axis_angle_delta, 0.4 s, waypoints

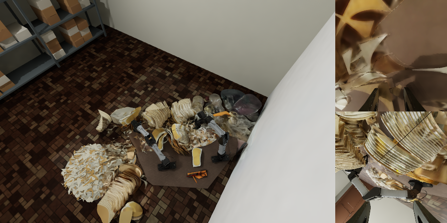R 320 -15 291, 7 69 -72, -73 -45 -51, 61. L 488 607 19, 24 10 -97, -37 -91 -18, 36. Camera -552 382 1973, 55 -8 -83, -15 -99 0

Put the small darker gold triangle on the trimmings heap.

right position: 0.0 0.0 0.0; rotation: 0.56 0.57 0.60 0.1; gripper: 6.2
left position: 0.0 -0.2 -0.2; rotation: -0.77 0.63 0.05 0.6; gripper: 1.8
